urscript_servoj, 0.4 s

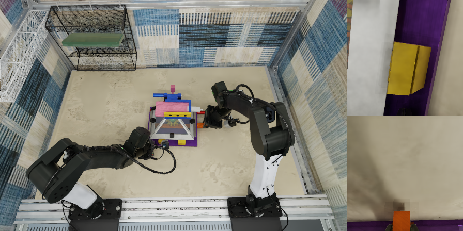R joints 14 114 75 -44 -21 109, 358 -150 31, 1 37 -93, -100 6 1, 14. L joints -40 90 27 14 -6 53, 278 100 21, 56 -33 -76, -82 -11 -56, 0. Camera -102 -11 898, 51 1 -86, -1 -100 -2
servoj([0.2518, 1.9880, 1.3111, -0.7626, -0.3672, 1.9031]) # right
rq_move(216) # right
servoj([-0.6904, 1.5732, 0.4795, 0.2457, -0.1128, 0.9226]) # left
rq_move(255) # left

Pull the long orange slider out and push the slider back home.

servoj([0.2594, 1.9942, 1.3152, -0.7466, -0.3822, 1.8985]) # right
rq_move(172) # right
servoj([-0.6892, 1.5743, 0.4740, 0.2157, -0.1099, 0.9279]) # left
